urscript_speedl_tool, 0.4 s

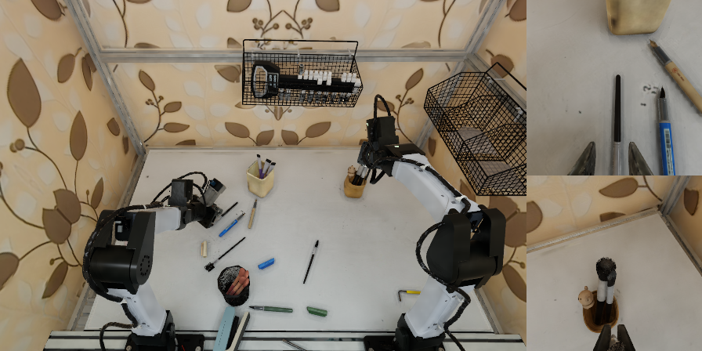R 343 635 630, 27 67 69, 93 0 -37, 6. L -165 803 547, 45 70 55, 76 2 -65, 27. Camera 857, -1 75 66, 100 1 0

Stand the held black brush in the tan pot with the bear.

speedl(in_tool([-0.035, -0.003, 0.089, 0.01, -0.09, 0.05]), a=5) # right
rq_move(255) # right
speedl(in_tool([-0.001, 0.016, 0.121, -0.06, -0.02, 0.04]), a=5) # left
rq_move(177) # left
